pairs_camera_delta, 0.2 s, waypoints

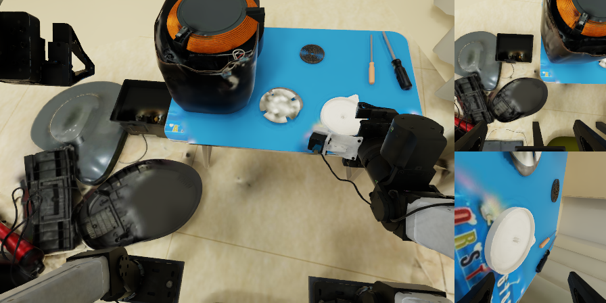R 281 -61 544, 9 -59 80, -2 -81 -59, 80. L -233 -113 336, 10 -9 99, 99 6 -10, 95. Camera 560, -6 -39 -92

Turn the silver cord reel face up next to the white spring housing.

R: position x=-6 y=+4 z=-22 rotation rx=-0.4 ry=+0.0 rz=+0.0 grip=-18
